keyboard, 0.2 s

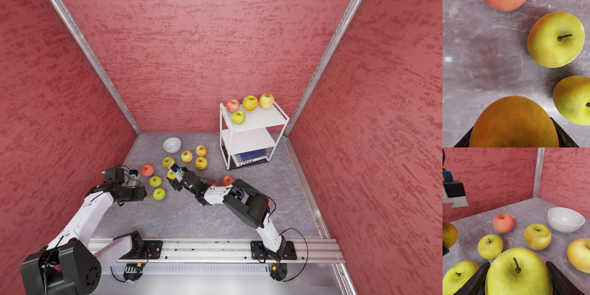R -251 672 374, -81 20 56, 56 -2 82, 64. L -424 725 281, -2 94 33, 100 0 7, 62. Camera 799, 1 77 64, 100 -1 0

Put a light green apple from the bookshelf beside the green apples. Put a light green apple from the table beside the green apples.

R> a13 f25 w1 q1 x41 L> a2 f17 w3 x40
